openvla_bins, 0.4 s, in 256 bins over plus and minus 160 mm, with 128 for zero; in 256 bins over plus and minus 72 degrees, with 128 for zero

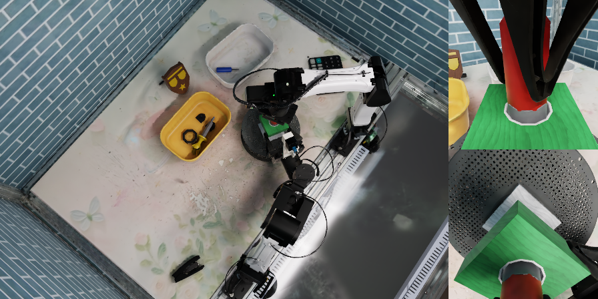R 157 -95 1306, 0 29 96, 91 40 -12, 26. L 170 -57 1346, -38 -89 24, 93 -37 9, 72. Camera 1417, 0 -27 -96

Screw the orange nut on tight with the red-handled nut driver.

128 129 128 128 128 128 131 128 128 128 128 128 128 84
